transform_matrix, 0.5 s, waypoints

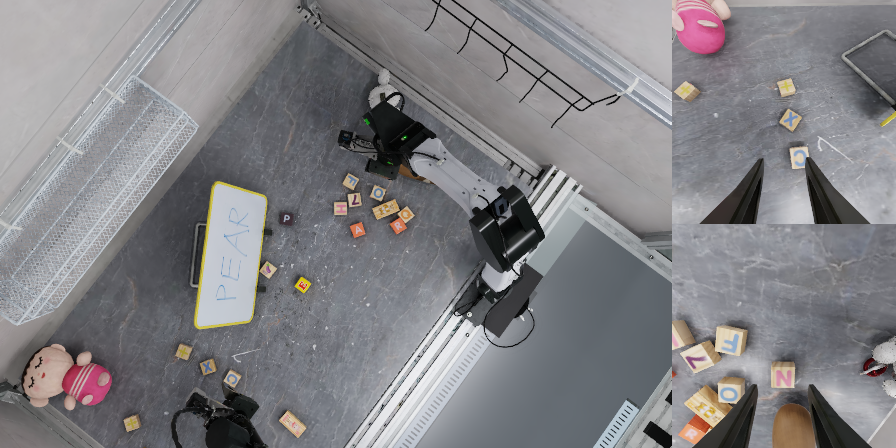R 389 -373 48, 22 9 -97, 35 -94 -1, 52. L 348 261 81, 66 0 -76, -1 -100 0, 44. Camera 321 -123 1210, 5 -6 -100, -80 -60 0
right matrix: 0.912 0.348 0.219 0.389 0.337 -0.938 0.088 -0.373 0.236 -0.006 -0.972 0.048; gripper: 0.052
left matrix: 0.755 -0.006 0.655 0.348 -0.004 -1.000 -0.005 0.261 0.656 0.001 -0.755 0.081; gripper: 0.044

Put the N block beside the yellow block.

right matrix: 0.915 0.332 0.231 0.387 0.321 -0.943 0.082 -0.373 0.245 -0.001 -0.969 0.016; gripper: 0.051
left matrix: 0.756 -0.004 0.655 0.348 -0.002 -1.000 -0.003 0.261 0.655 0.001 -0.756 0.081
